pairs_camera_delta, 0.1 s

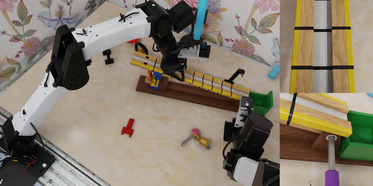R 327 87 733, 34 -38 86, 94 8 -34, 13. L 141 -69 760, 47 60 65, -25 80 -55, 50. Camera 714, -1 -55 -83

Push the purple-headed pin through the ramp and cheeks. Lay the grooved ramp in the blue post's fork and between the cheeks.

R: position x=+1 y=-4 z=+4 rotation rx=-0.2 ry=+0.6 rz=-0.4 grip=-13 | L: rotation rx=+0.1 ry=+0.1 rz=+0.0 grip=-41
